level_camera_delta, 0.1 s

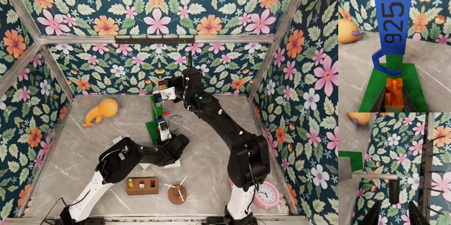R -13 564 627, -57 34 75, -14 -94 32, 40. L -51 831 562, -37 20 91, 93 -1 37, 22. Camera 885, -1 77 64, 100 1 0

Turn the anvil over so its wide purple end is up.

R500500500500500500499 L499490500499500501492
